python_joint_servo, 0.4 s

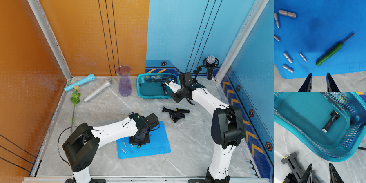R joints 13 114 89 -31 -4 -30, 494 -184 110, 54 19 -82, 63 -74 24, 29. L joints -55 101 73 -58 -4 -55, 204 42 68, 10 -1 -99, 1 -100 1, 26. Camera -132 55 900, 64 0 -77, 0 -100 1
right.servo_j([0.220, 1.983, 1.562, -0.550, -0.066, -0.530])
right.gripper.move(0.029)
left.servo_j([-0.953, 1.764, 1.273, -1.015, -0.078, -0.960])
left.gripper.move(0.026)

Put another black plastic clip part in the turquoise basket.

right.servo_j([0.196, 1.790, 1.339, -0.564, -0.159, -0.943])
right.gripper.move(0.030)
left.servo_j([-0.954, 1.649, 1.159, -1.068, -0.129, -1.368])
left.gripper.move(0.027)
